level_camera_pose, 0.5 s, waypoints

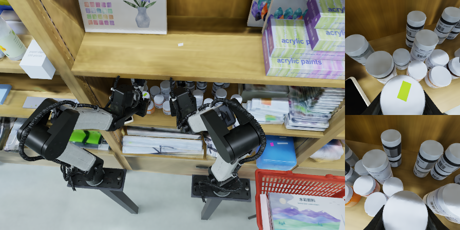R 0 840 553, -10 60 80, 99 -1 13, 47. L -154 837 557, 34 60 73, 91 0 -42, 47. Camera 946, -4 87 50, 100 4 0
R500710388490560580599499513047 L461709389534560573591500458047

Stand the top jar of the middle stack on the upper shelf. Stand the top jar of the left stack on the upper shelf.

R500709389490559580599500513003 L462709389534559573591500458002
